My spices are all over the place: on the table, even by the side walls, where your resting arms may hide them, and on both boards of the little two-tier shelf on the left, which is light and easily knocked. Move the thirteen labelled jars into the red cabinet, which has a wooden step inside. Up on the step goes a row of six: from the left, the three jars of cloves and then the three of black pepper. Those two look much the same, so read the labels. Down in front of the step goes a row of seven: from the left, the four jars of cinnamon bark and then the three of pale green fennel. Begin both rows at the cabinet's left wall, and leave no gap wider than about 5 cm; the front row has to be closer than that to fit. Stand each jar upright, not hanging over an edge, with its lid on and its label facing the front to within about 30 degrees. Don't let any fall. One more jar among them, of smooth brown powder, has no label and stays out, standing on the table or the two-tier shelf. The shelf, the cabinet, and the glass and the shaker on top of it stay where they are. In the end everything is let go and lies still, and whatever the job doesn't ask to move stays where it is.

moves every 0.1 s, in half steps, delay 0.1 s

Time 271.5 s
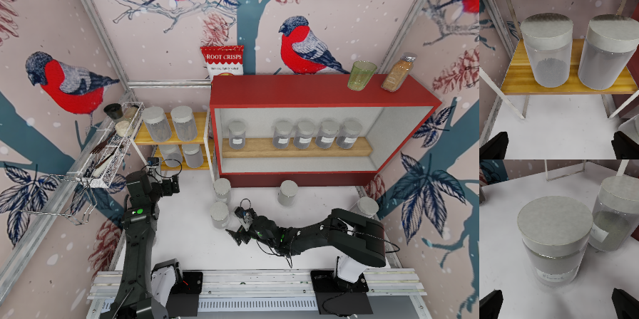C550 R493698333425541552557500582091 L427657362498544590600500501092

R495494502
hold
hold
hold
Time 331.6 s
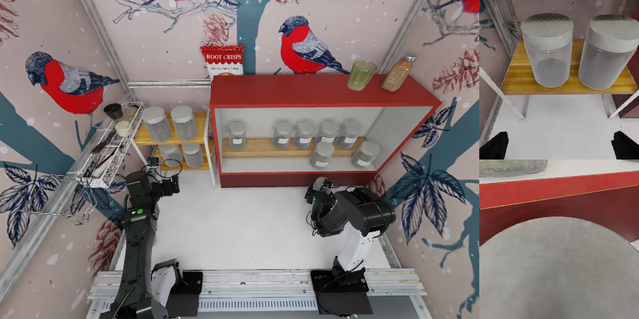C550 R599705376539531587592497460080 L427657362498544590600500502092

R499444502506504502500
R500454504510504502500
R502468507510504502500
R502470507510504502500
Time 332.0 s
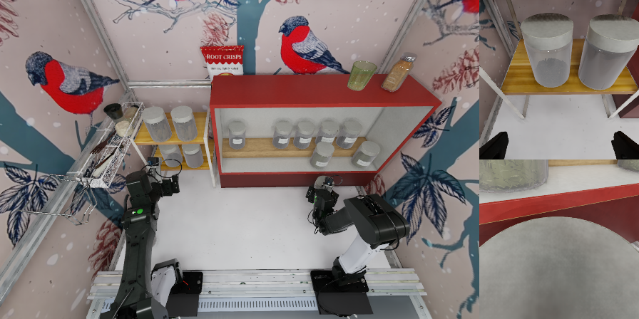C550 R599702375539533586592495460080 L427657362498544590600500502092

R500466511514504503500
R500464511514504503500
R502464512514504503500
R502466512514504503500
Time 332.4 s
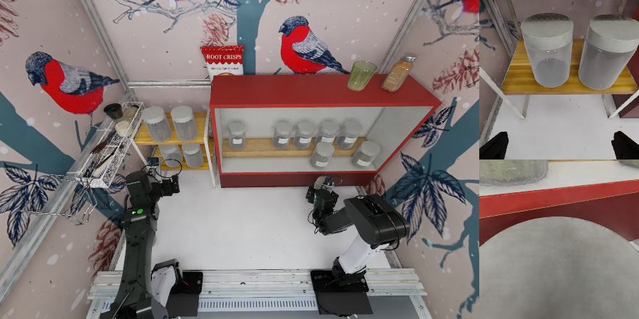C550 R599702375539533586592496460080 L427657362498544590600500502092

R501472509512504503500
R500484504508502501500
R501490503
R499494502
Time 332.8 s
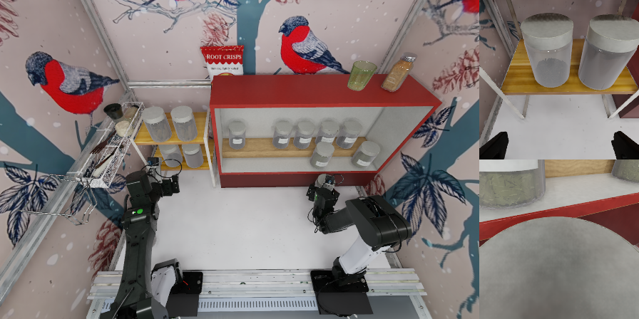C550 R600699376540529587591498459080 L427657362498544590600500502092

R497496501
hold
hold
R498504499
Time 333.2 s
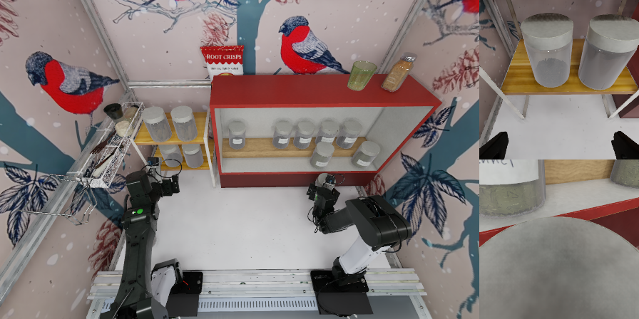C550 R600698377540528587591499458080 L427657362498544590600500502092

R499506497
R499506497
R499506497
R499506497
R499506497
R499506497
R499506497
R499506497
R499506497
R501506486487486499500
R503506475477472497500
R511476478481464499500
R518448492489462500500
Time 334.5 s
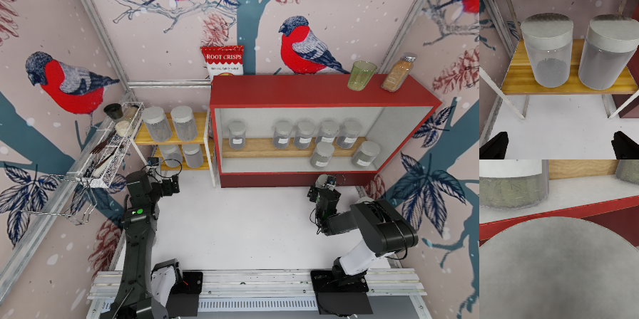C550 R601696374534531589594498465080 L427657362498544590600500502092

R516438502494460500500
R512442507494458500500
R512436509496456499500
R513428510498456499500
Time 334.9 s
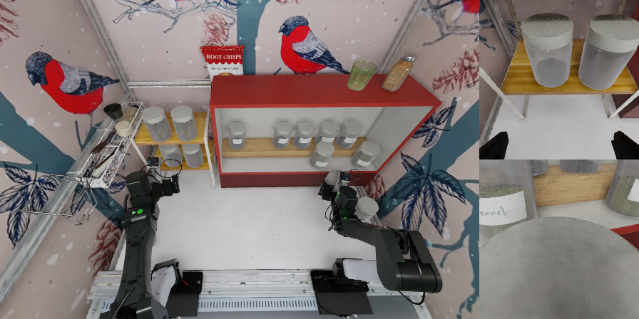C550 R607686373523530592597500476080 L427657362498544590600500502092

R516422509501456498500
R516420509501456498500
R522426515501458498500
R526430521500460500500
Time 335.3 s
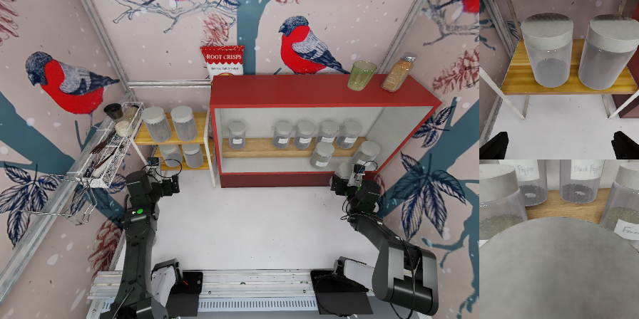C550 R615674375511529595599500489080 L427657362498544590600500502092

R531436531501468498500
R534446539501474498500
R522458554503482497500
R514460568505486498500
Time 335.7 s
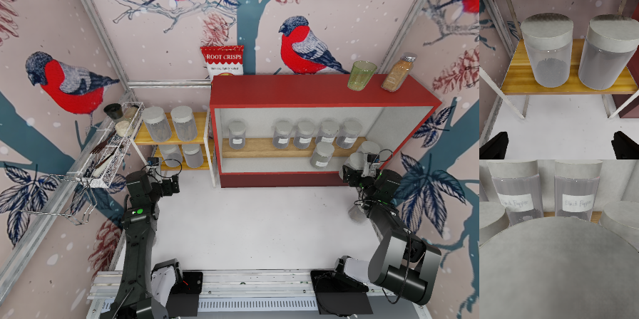C550 R623665380502527596600500498080 L427657362498544590600500502092

R501470578505490498500
R493472588505490498500
R487482587507492498500
R491486582508494497500
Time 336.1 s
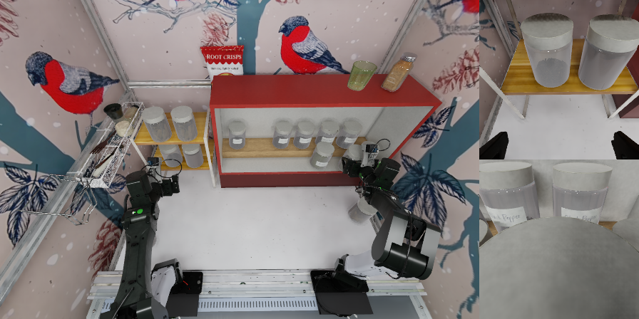C550 R623664392497528596600501503080 L427657362498544590600500502092

R499484556508498497500
R501486546508500497500
R503486540510500497500
R501488541510498497500
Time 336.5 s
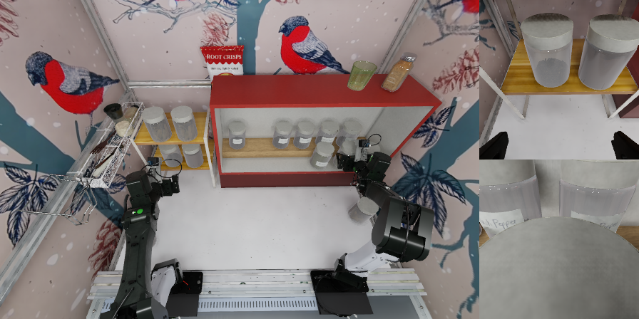C550 R622667400496529596600500505080 L427657362498544590600500502092

R502494529506498500500
R502494518
R502490512506498500500
R501492509
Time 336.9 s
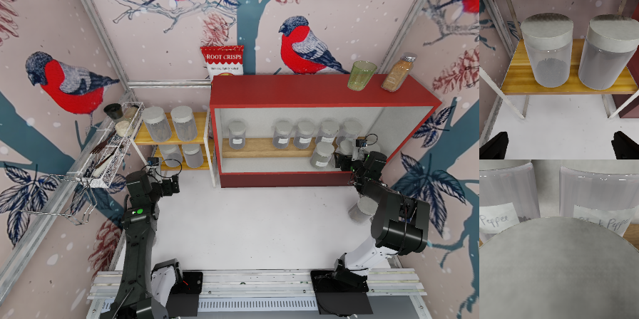C550 R622670403495529596600501505080 L427657362498544590600500502092

R500500506502498501500
R499506504
R499512502
R499512502499498502500
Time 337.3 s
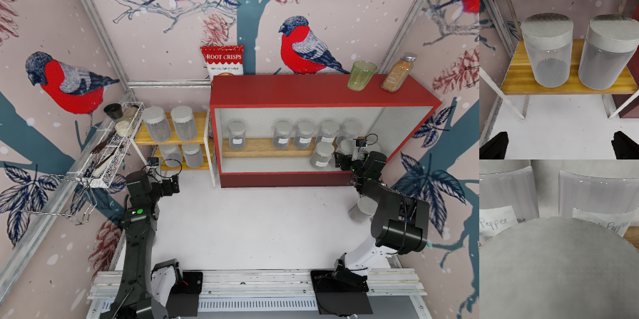C550 R622670404495528596600500505080 L427657362498544590600500502092

R499510502
R499506504
hold
R499502502
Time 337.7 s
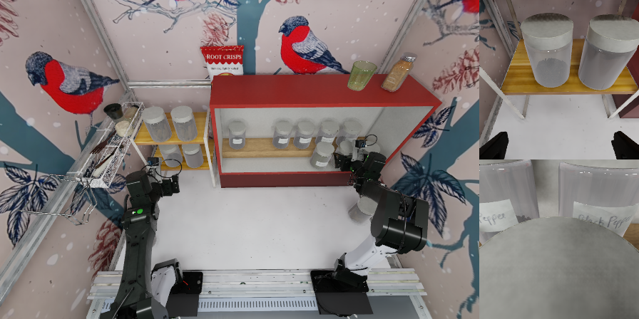C550 R622672404495529596600501505080 L427657362498544590600500502092

hold
hold
hold
R499500502500498500514
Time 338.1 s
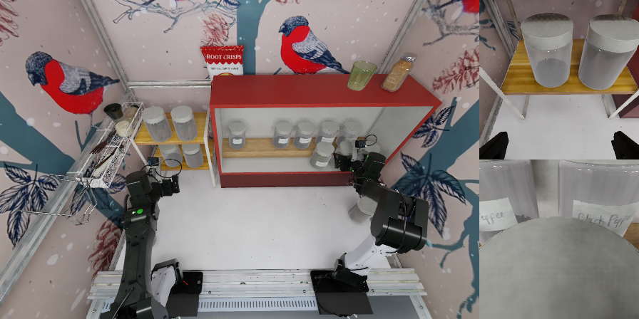C550 R622672404495529596600501505080 L427657362498544590600500502092

R499500502500498500512
R498500499500498500509
R499508497
R499510497495500502500
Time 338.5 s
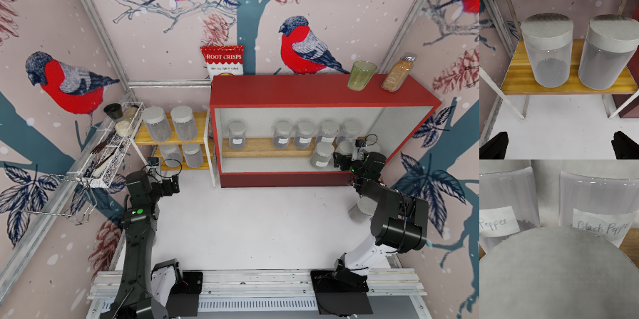C550 R622670404495526596600500505091 L427657362498544590600500502092

R501512498495500502500
R500504478493498502500
R497498458492496503500
R496496440493496502500
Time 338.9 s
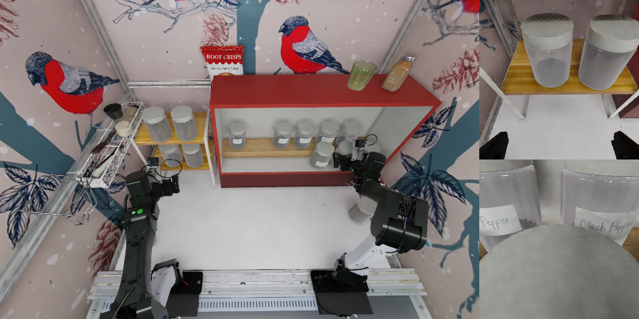C550 R621671404494528596600501506091 L427657362498544590600500502092

R496488428496496500500
R492492417492494499500
R488504411487490499500
R486516406481486499500
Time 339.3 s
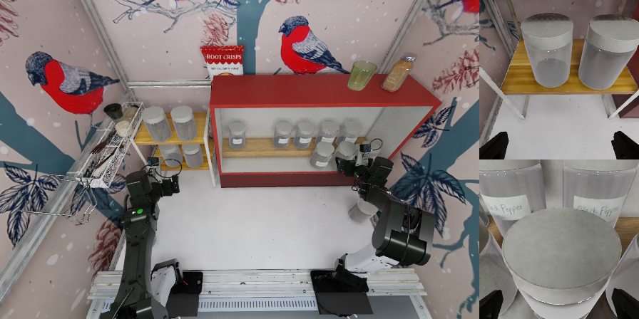C550 R621669394492530595600503508091 L427657362498544590600500502092

R484522405477484499500
R486516421473478498500
R485510434470472495500
R486520443464466494500
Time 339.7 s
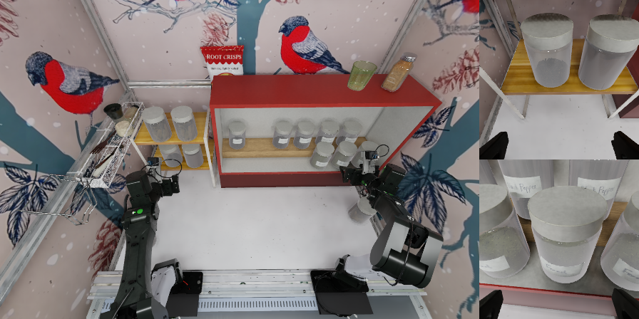C550 R622669382487538592599503513091 L427657362498544590600500502092

R486526447462464493500
R482540441457460494500
R478554435451460498500
R479554429448460495500
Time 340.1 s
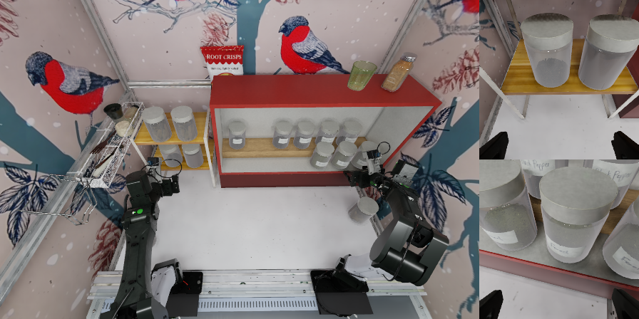C550 R623670377477552582596500527091 L427657362498544590600500502092

R481546428450460491500
R482538426452458490500
R486538426453458488500
R490538423454458486500
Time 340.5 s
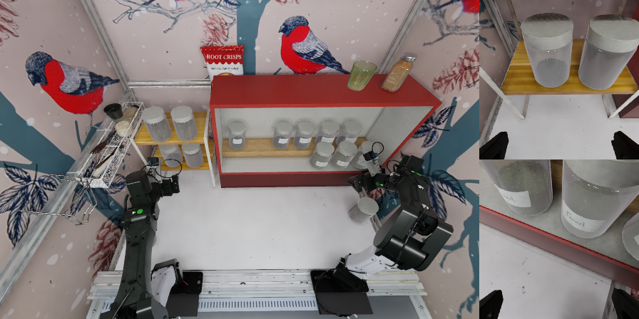C550 R624673371467568565590501544091 L427657362498544590600500502092

R492534422455458484500
R494530422455456482500
R495526425456456480500
R495524425458456481500
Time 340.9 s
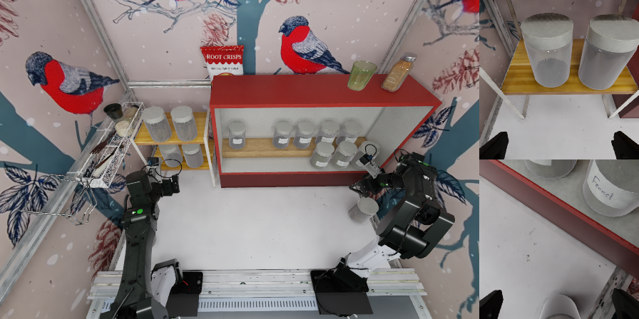C550 R626677365465583544579501562091 L427657362498544590600500502092

R495522427459454479500
R499520426461454480500
R502516430461454478500
R505514433464454477500
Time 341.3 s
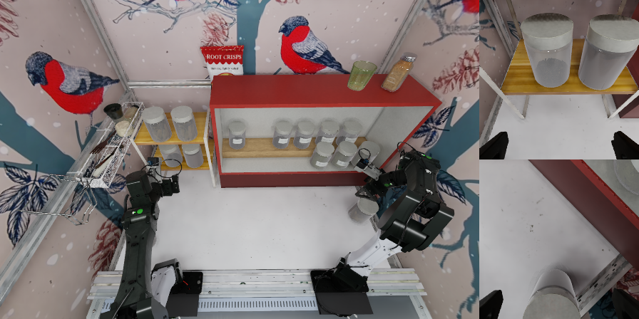C550 R629678360469591529568500574091 L427657362498544590600500502092

R508512436466454478500
R512510438468454477500
R514508439468456477500
R514510439472456474500
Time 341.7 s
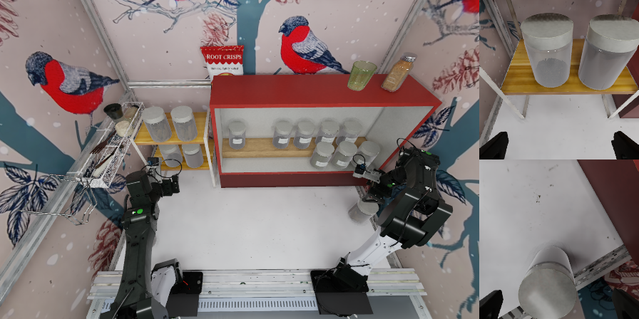C550 R633679355479597515552499585091 L427657362498544590600500502092

R513510441474456473500
R505508448478466480500
R504510457483474484500
R505506465485480488500
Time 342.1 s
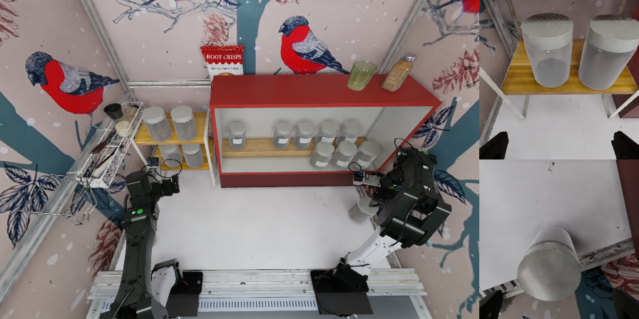C550 R636682352490599505537500593091 L427657362498544590600500502092

R504506469489482489500
R502506473489484489500
R500508472490486492500
R500506474491486490500
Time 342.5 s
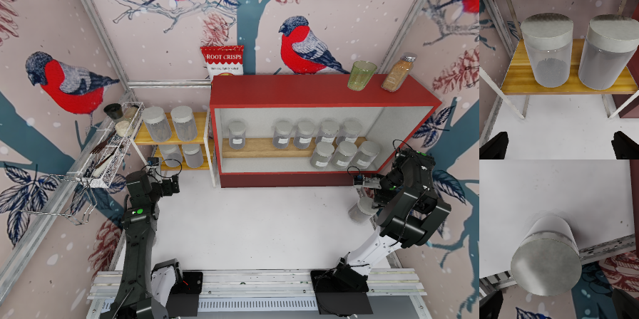C550 R639684351496600503532499595091 L427657362498544590600500502092

R498504473490486492500
R493498474491488494500
R489492474491490496500
R485492473492492499500
